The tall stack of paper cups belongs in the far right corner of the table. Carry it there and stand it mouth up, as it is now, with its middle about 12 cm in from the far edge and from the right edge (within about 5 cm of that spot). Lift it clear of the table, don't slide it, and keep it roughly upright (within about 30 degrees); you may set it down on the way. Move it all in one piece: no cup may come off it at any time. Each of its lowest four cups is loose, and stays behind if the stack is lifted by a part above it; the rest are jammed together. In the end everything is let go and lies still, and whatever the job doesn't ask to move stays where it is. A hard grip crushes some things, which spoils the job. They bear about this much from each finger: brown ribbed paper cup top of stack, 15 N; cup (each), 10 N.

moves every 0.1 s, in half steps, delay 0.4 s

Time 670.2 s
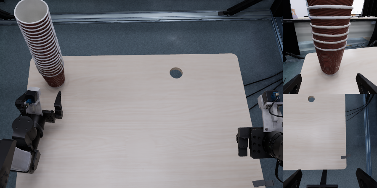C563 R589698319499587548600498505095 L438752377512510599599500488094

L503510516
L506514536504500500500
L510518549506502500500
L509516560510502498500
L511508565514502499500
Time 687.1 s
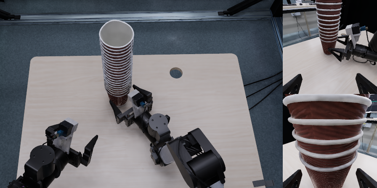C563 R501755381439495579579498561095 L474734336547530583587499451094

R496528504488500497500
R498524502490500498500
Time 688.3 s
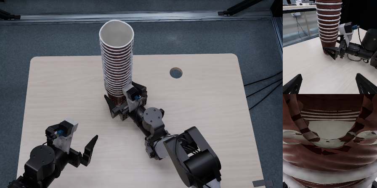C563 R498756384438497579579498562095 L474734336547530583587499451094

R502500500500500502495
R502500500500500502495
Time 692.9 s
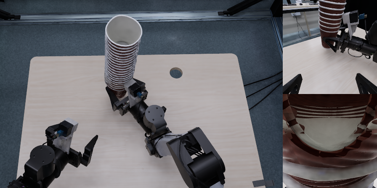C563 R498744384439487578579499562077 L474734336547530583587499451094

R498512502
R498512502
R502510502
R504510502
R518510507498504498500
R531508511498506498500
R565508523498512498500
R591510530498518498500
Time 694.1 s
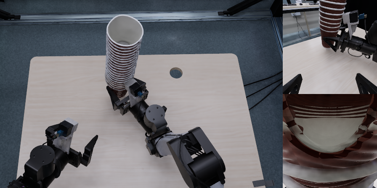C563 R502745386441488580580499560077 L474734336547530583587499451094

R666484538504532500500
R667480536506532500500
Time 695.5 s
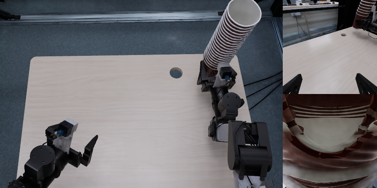C563 R583745405490486598600499510077 L474734336547530583587499451094

R510556500486502497500
R510552500488502497500
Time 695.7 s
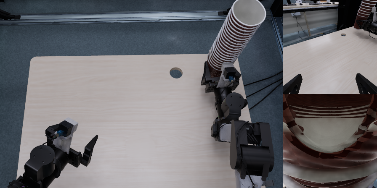C563 R585748405491489599600499509077 L474734336547530583587499451094

R512542501492502498500
R512532501494502498500
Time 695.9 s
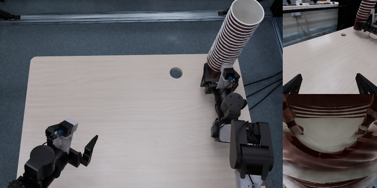C563 R585751405491492599600500509077 L474734336547530583587499451094

R512520501
R512514501
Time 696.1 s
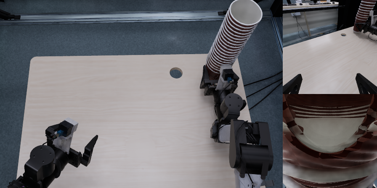C563 R585755405491494599600500509077 L474734336547530583587499451094

R512514499496502496518
R512514499496502496518
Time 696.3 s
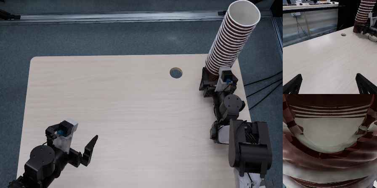C563 R585757405491496600600500509077 L474734336547530583587499451094

R512520499494502498511
R510540494486502497500
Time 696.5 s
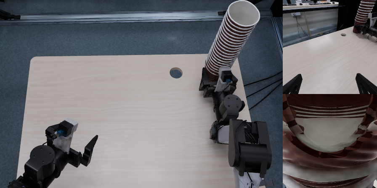C563 R585757406491496600600500509077 L474734336547530583587499451094

R508546494484502497500
R506546494484502497500
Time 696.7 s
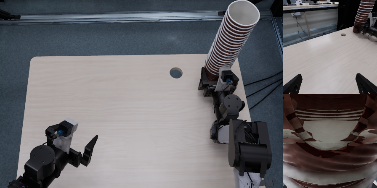C563 R585753406491491599600500509094 L474734336547530583587499451094

R507544486484502499500
R507538476486502501500
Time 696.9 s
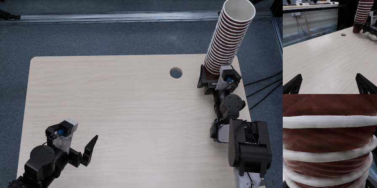C563 R585752406491490599600499509094 L474734336547530583587499451094

R508526458490502502500
R509506444
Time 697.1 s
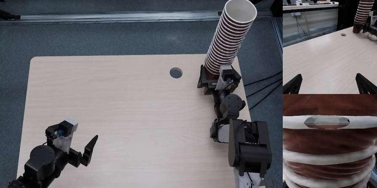C563 R585753406491491599600498509094 L474734336547530583587499451094

R509480432504502500500
R509444428514504499500
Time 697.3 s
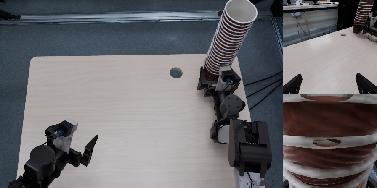C563 R585757404492496600600499508094 L474734336547530583587499451094

R507416434520502499500
R507410436520502499500
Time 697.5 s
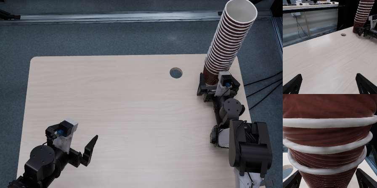C563 R586765400492503600600500508094 L474734336547530583587499451094

R508418452520502499500
R506430464518502499500
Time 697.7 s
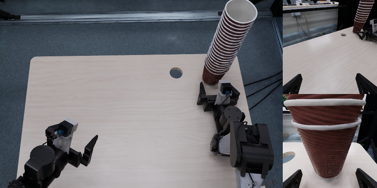C563 R586766393493506600600500507094 L474734336547530583587499451094

R503446482516500499500
R500456490512500501500
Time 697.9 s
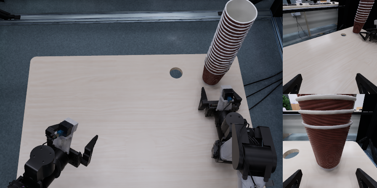C563 R587763387494505600600500506094 L474734336547530583587499451094

R500458498512500501500
R500460498512500501500
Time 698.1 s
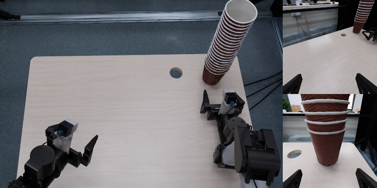C563 R588760384495502600600499505094 L474734336547530583587499451094

R500460500512500501500
R500460500510500500500
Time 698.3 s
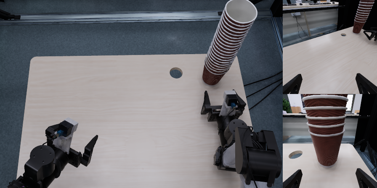C563 R588759383495502600600499505094 L474734336547530583587499451094

R500466500510500500500
R500476500506500500500
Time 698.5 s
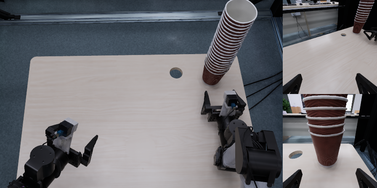C563 R588759383495502600600499505094 L474734336547530583587499451094

R500492498
R500504498
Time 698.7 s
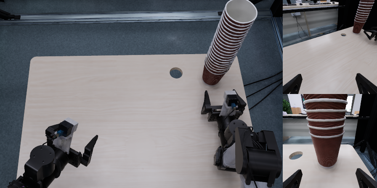C563 R588757383495500600600499505094 L474734336547530583587499451094

R500504500
hold
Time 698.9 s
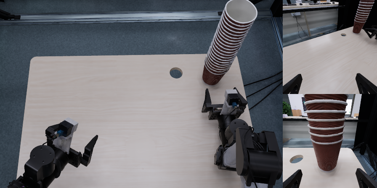C563 R588754383495496600600498505094 L474734336547530583587499451094

hold
hold
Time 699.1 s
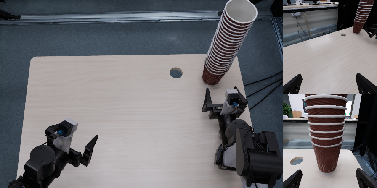C563 R588754383495496600600498505094 L474734336547530583587499451094

hold
hold
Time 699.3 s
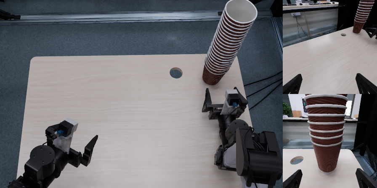C563 R588754383495496600600498505094 L474734336547530583587499451094

hold
hold
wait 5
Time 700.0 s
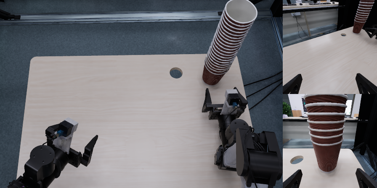C563 R588754383495497600600499505094 L474734336547530583587499451094

done
